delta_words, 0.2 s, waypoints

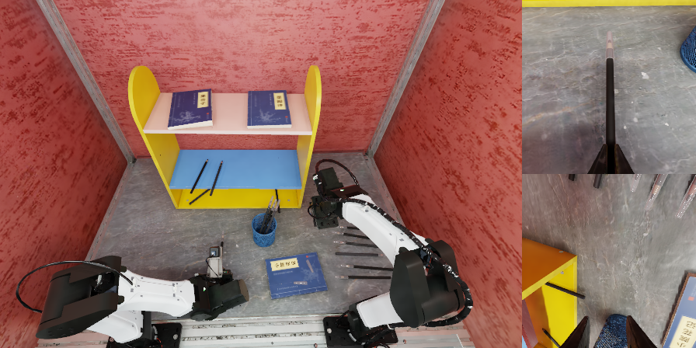R 187 725 448, -7 93 37, 15 38 -91, 31. L -138 811 302, -2 64 77, 100 0 3, 7. Camera 855, 0 75 66, 100 0 0

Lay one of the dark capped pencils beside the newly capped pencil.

R right 31 down 12 away 9 tipnear 5 cw 3 tipright 2 open 1 L left 6 up 2 tipaway 1 tipleft 2 close 7
